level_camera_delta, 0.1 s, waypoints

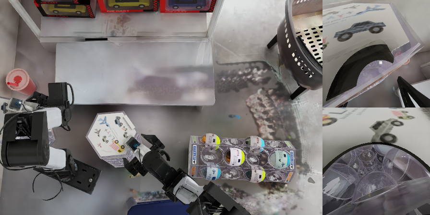R -90 1238 151, -61 57 55, 67 2 74, 93. L -460 1230 261, -84 54 11, 18 8 98, 94. Camera 1544, 0 97 23, 100 0 0

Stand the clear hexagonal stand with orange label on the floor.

R497487506505500503501 L500496508507499500501
